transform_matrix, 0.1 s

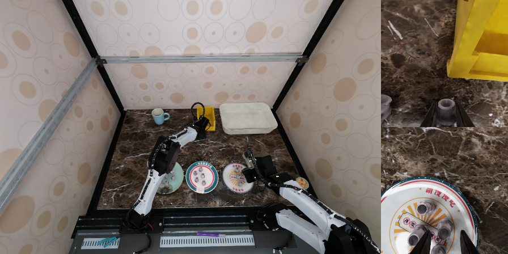R 234 -230 65, 53 18 -83, 33 -95 0, 34. L 499 14 18, 51 -9 -86, 7 -99 14, 22. Camera -107 76 877, 62 -1 -78, -2 -100 0
right matrix: 0.780 0.326 0.535 0.234 0.270 -0.945 0.182 -0.230 0.565 0.003 -0.825 0.065; gripper: 0.034
left matrix: 0.859 0.069 0.507 0.499 0.131 -0.988 -0.088 0.014 0.495 0.141 -0.857 0.018; gripper: 0.022

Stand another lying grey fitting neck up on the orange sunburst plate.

right matrix: 0.693 0.353 0.628 0.231 0.276 -0.935 0.220 -0.227 0.666 0.021 -0.746 0.083
left matrix: 0.887 0.114 0.447 0.474 0.215 -0.960 -0.182 0.004 0.408 0.257 -0.876 0.042; gripper: 0.012
